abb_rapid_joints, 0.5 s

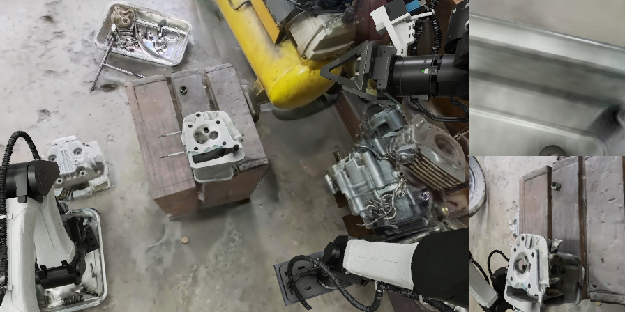R joints -30 83 83 -78 -50 -15, 297 -295 586, 50 59 -64, 3 -74 -67, 93. L joints -3 180 42 75 -7 -11, 252 276 22, 46 9 -89, 17 -98 -1, 32. Camera 63 11 1022, 30 -21 -93, -26 -96 13
T_ROB_R: MoveAbsJ [-30.2,82.9,82.6,-78.1,-49.5,-14.7], vmax, fine, tool0;
T_ROB_R: g_MoveTo 92.7;
T_ROB_L: MoveAbsJ [-3.3,179.5,41.7,74.9,-6.8,-11.2], vmax, fine, tool0;
T_ROB_L: g_MoveTo 32.0;

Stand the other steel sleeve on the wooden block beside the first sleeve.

T_ROB_R: g_MoveTo 93.7;
T_ROB_L: MoveAbsJ [-3.5,179.7,43.6,73.4,-7.2,-11.7], vmax, fine, tool0;
T_ROB_L: g_MoveTo 32.8;
